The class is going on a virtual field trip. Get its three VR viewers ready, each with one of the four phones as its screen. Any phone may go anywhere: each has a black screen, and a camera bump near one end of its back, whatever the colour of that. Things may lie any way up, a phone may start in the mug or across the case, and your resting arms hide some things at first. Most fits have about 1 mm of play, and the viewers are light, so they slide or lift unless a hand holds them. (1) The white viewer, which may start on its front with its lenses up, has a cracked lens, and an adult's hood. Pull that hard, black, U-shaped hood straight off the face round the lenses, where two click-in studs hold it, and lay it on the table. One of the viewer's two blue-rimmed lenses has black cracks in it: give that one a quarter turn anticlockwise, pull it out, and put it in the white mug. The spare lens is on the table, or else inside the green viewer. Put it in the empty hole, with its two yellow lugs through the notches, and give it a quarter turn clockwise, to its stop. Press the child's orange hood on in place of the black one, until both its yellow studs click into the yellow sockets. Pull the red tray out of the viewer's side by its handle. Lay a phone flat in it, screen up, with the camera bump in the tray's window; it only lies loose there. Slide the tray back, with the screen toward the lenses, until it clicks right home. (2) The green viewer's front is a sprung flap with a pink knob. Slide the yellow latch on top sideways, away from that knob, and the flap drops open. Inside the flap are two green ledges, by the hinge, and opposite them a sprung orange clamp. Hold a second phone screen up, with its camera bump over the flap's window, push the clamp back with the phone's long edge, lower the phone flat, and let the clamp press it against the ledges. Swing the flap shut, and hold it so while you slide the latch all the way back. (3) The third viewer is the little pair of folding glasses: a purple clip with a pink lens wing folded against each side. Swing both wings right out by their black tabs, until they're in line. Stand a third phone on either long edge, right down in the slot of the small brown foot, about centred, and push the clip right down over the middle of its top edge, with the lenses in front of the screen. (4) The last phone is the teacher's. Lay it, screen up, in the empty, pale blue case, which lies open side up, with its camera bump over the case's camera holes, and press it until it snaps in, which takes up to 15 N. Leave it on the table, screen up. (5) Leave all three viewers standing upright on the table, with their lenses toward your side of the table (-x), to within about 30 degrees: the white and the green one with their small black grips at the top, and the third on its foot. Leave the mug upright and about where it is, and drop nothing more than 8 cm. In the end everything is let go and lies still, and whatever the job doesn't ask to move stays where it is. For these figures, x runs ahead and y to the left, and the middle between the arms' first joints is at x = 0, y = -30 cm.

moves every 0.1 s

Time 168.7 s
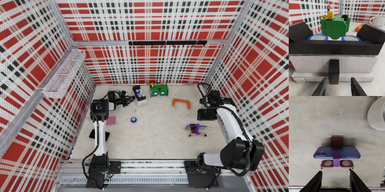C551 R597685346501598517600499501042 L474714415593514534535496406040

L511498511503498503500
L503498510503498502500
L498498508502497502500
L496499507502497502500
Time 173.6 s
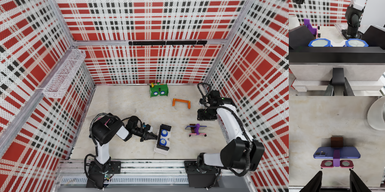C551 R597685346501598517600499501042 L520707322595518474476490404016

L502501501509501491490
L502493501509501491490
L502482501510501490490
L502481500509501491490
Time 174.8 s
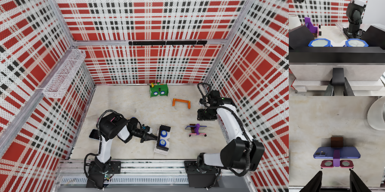C551 R597685346501598517600499501042 L520709322596515475476494403016

L501488499505502495490
L500492499503501497490
L500498499
hold
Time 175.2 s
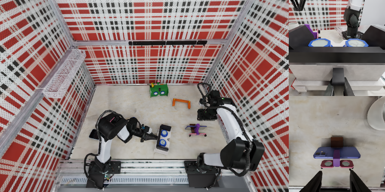C551 R597685346501598517600499501042 L520706322596512474474499403016

hold
L500501501
L500501501
L500501501
L501501501
L500501502
L500501502
L500501502
hold
L501502501
L500502501
L502504503
L503506504501499500490
L503506504
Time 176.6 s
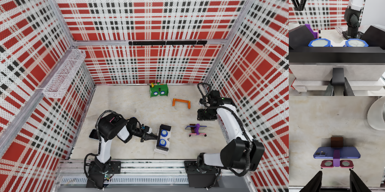C551 R597685346501598517600499501042 L520706322596512475475499403016

L502509504
L502511504
L502513503
L503513503
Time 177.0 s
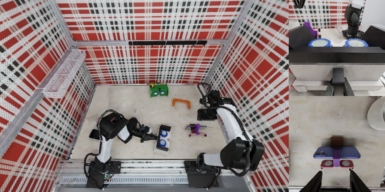C551 R597685346501598517600499501042 L520708322596513475475498403016

L503512503501500499490
L503511504
L503511504
L503511504501500499490
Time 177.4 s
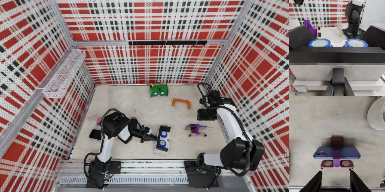C551 R597685346501598517600499501042 L520711322596513475475497403016

L503510503
L503511503
L502512502
L502511503
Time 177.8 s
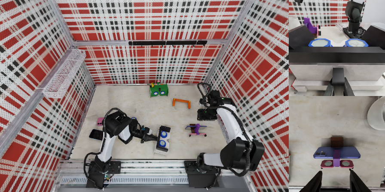C551 R597685346501598517600499501042 L520713322596513475475497403016

L502511502
L502511502
L502511502
L501513502
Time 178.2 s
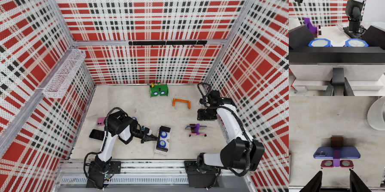C551 R597685346501598517600499501042 L521714323596512475475499403016

L501515501
L500515500
L500518500498500502490
L499521500498500503490
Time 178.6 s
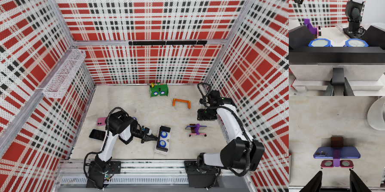C551 R597685346501598517600499501042 L521714323596511474474500403016

L499522499498500503490
L499522499498499504490
L499522499498498504490
L498522500498498504490
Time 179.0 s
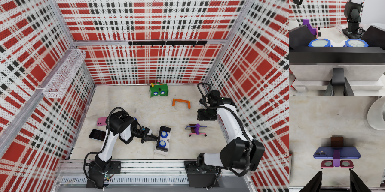C551 R597685346501598517600499501042 L521714323596510473473500404016

L498522500498498504490
L498522500498498505490
L500500500500500500490
hold
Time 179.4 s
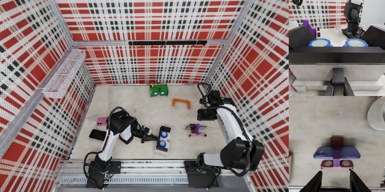C551 R597685346501598517600499501042 L521714323596509473473500404016

hold
hold
R486500494503507499487
R473501488507514499487
R453502477509518499493
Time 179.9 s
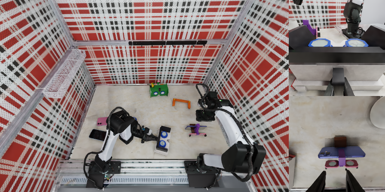C551 R591685344502598521600499497030 L521714323596509473473500404016

R444504469509521500500
R441507467508521499500
R443510466507522499500
R443509468508522499500
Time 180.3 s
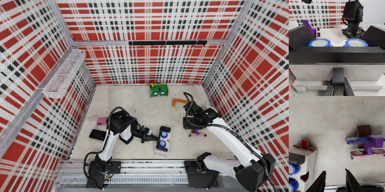C551 R567685332503596528600500491030 L521714323596509473473500404016

R443507470510523499500
R443507471510522498500
R443508472510521497500
R441503474512519498500
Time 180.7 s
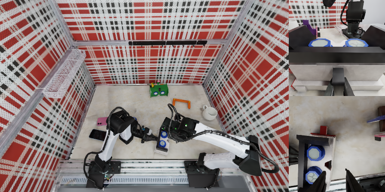C551 R544689319508594532599498483030 L521714323596509473473500404016

R439501474514517499500
R440504478513514501500
R443507482512510502500
R471510494509507499500
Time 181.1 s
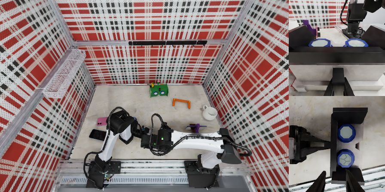C551 R522691310508592539597501476030 L521714323596509473473500404016

R494511504506503497500
R507507508505502496500
R509505509505501496500
R509503507505501496500
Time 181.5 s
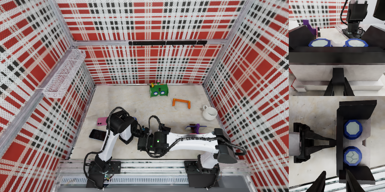C551 R520693310508591540597502474030 L521714323596509473473499404016

R509503506504501495500
R510503506504500495500
R510503506504500495500
R509503505504500495500
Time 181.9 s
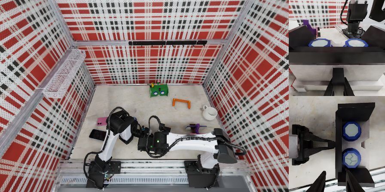C551 R521693310510590542597501474030 L521714323596509473473499404016

R506501503503500497500
R504501502
R503501500
R502501499
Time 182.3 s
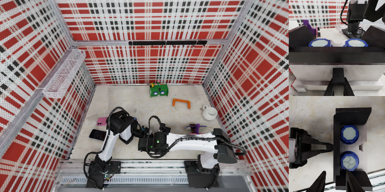C551 R522693311511589544597500474030 L521714323596509473473499404016

hold
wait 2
R499504501
R497507503
R497511505
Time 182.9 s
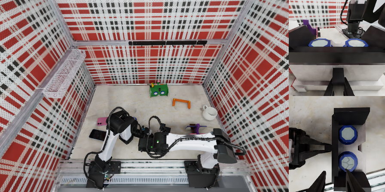C551 R523694312513589544597499474030 L521714323596509473473499404016

R496513507
R496515508
R495514508
R494514509
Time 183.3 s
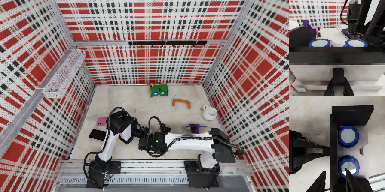C551 R523698313514589543596498473030 L521714323596509473473499404016

R495514509500498502500
R495514509
R495514508
R495511507500498501500
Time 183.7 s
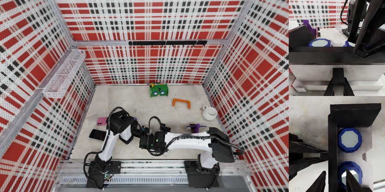C551 R524702315514589543596498473030 L521714323596509473473499404016

R496509505
R496506504
R496506503
R497506502
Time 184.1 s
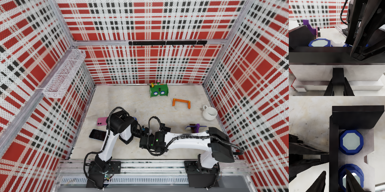C551 R524703316514589545597498474030 L521714323596509473473499404016

R497506501
R497506501
R497506501
R497506501
R497506501
R497506501498500501476
R497506501498500501476
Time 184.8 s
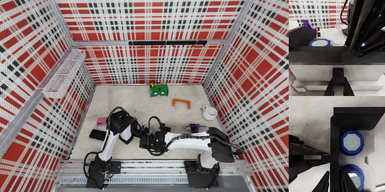C551 R524703317513588545597499474016 L521714323596509473473499404016

R497506500498500501488
R499506499497500500493
R500506499497500500493
R500506499497500499493
R500506499 L496518496491498507490
R500506499 L492536492483496514490
R502499499 L490543491479495517490
R504492498497500498490 L488550489476495520490
R505485498497500497490 L488549490477495519490
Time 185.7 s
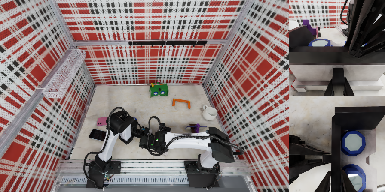C551 R523703317512588545597499474014 L521714323596509473473499404016

R505479498497500497490 L488548490477495519490
R504473498498500498490 L488548490477495519490
R504468499 L488548489477495519490
R502471499500500500490 L492533492484497513490
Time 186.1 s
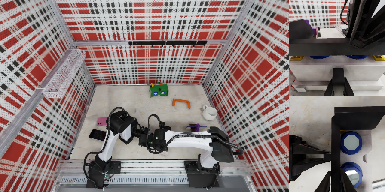C551 R523699317514589543596497474014 L521714323596509473473500404016

R500475500 L496517495492499507490
R498480500 L499507497497500503490
R497483500501500503490 L501499498501501499490
R497485500501500503490
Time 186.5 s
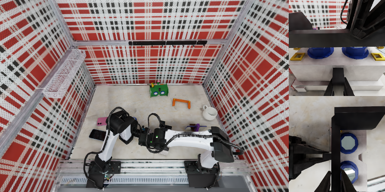C551 R524697317516589542596495474014 L521714323596510473473500404016

R497486501501500504490
R496486501501500504490
R496486501501500504490
R496486500501500504490
R497489500501499503490
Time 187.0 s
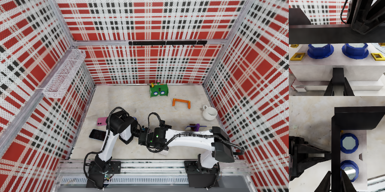C551 R523694317514589543596497474014 L521714323596510473473500404016

R499493500
R500497500
hold
hold
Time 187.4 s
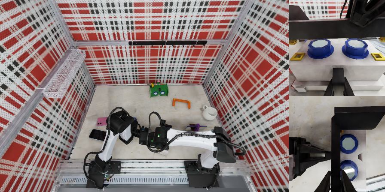C551 R524693317513589543597498474014 L521713322596509473473501404016

hold
hold
hold
R501489503499499498490
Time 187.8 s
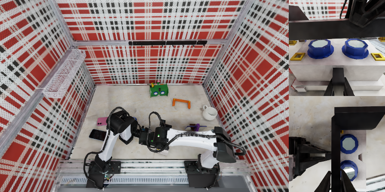C551 R523693317513589543597498475014 L521713322596509473473501404016

R503477506497498496490
R497460521496499498490
R494453533495499499490
R485459548496500501490
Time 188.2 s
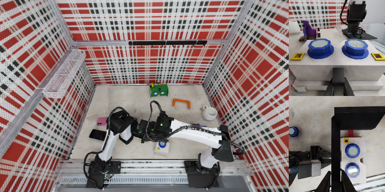C551 R520676326508590544596504473014 L521714322596509473473501404016

R477470555497500502490
R468492563498500505490
R462506569500500508490
R463530567501500509490
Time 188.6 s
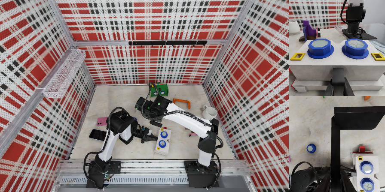C551 R513669347505589545595510469014 L521714322596509473473500404016

R462545565503500510490
R463558558503499510490
R464566555504499510490
R466573549504500509490
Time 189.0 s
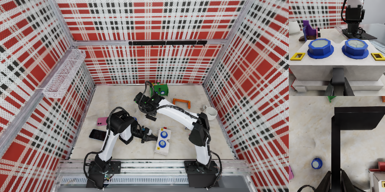C551 R507685364502588547593515467014 L521714322596509473473500404016

R468576546504500508490
R473573537504500508490
R478570531503500507490
R484558520502500506490
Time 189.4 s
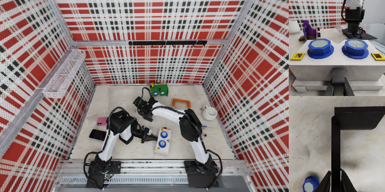C551 R503706373502588548593517466014 L521714322596509473473500404016

R487548513501500505490
R491535506500499504490
R494528503500499503490
R495521502
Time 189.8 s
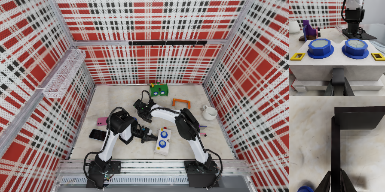C551 R502713374501588548593518466014 L521714322596509473473500404016

R495519502
R495517502
R496516502
R496517501
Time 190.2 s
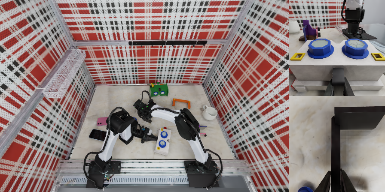C551 R502714375500587549592519467014 L521714322596509473473500404016

R497517501
R497515501
R497510501
R498506500
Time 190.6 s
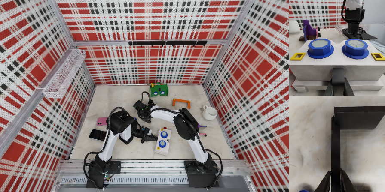C551 R501716375499587549592520467014 L521714322596509473473500404016

R500506499
R501506497
R502506497
R502506497
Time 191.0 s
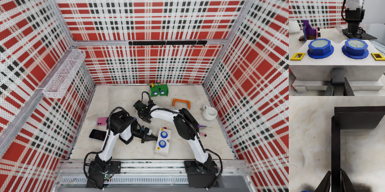C551 R501716376498587550592521467014 L521714322596509473473500404016

R502506496
R502506496
R502506497
R502505497
R502505497
R502505497
R502505497
R499507498
R497508500498500501490
R497508500498500501524
R497508500498500501524
R497506501499501501519
R497491504503501502500
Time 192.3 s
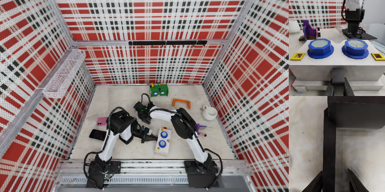C551 R501722375499589545593518467037 L521714322596509473473500404016

R495484505504501502500
R495484505504501502500
R499473496501500501500
R502462488498499500500
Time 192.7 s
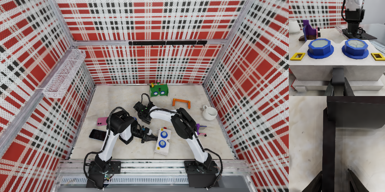C551 R502722374500590544593517467037 L521714322596509473473500404016

R516455474489496501500
R528448462481493504500
R544450454474490505500
R560462450469489504500
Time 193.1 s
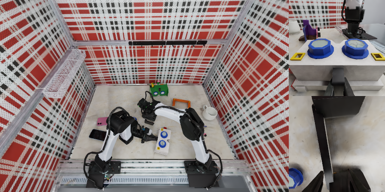C551 R510712364495597525594513469037 L521714322596509473473500404016

R570478448466489502509
R570486446465488501509
R561491451469489501505
R553492458474490502500
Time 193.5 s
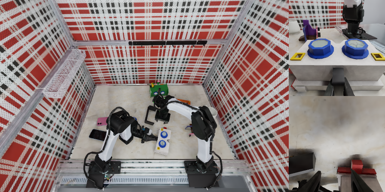C551 R532711352494599491595502470046 L521714322596509473473500404016

R533497472485493502500
R516502483494496501500
R503498491500497501500
R498493496502497502500
